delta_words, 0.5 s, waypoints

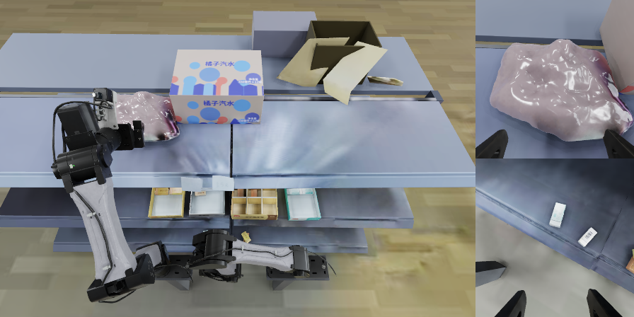R -80 1195 261, -29 80 52, 87 0 49, 58. L -298 552 448, -1 56 83, 100 -2 2, 92. Camera 971, 1 84 54, 100 -1 0

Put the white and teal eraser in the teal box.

R left 35 down 68 away 86 tipaway 6 cw 12 close 1 L right 0
